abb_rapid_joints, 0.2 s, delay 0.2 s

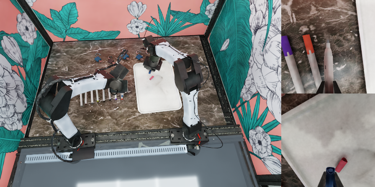R joints 24 120 97 -58 -3 45, 401 -127 63, 12 12 -99, -37 -92 -15, 11. L joints -48 99 62 -31 -5 -39, 286 47 49, 31 -19 -93, -10 -98 17, 11. Camera -193 -45 888, 47 -1 -88, -6 -100 -2
T_ROB_R: MoveAbsJ [23.6,120.1,97.0,-58.3,-3.2,45.0], vmax, fine, tool0;
T_ROB_R: g_MoveTo 10.7;
T_ROB_L: MoveAbsJ [-47.7,99.3,62.0,-30.9,-4.7,-38.9], vmax, fine, tool0;
T_ROB_L: g_MoveTo 11.1;

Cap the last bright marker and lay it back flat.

T_ROB_R: MoveAbsJ [31.9,104.9,75.7,-31.9,-4.9,69.0], vmax, fine, tool0;
T_ROB_R: g_MoveTo 0.0;
T_ROB_L: MoveAbsJ [-36.8,92.8,58.3,-29.3,20.5,-19.1], vmax, fine, tool0;
T_ROB_L: g_MoveTo 0.0;
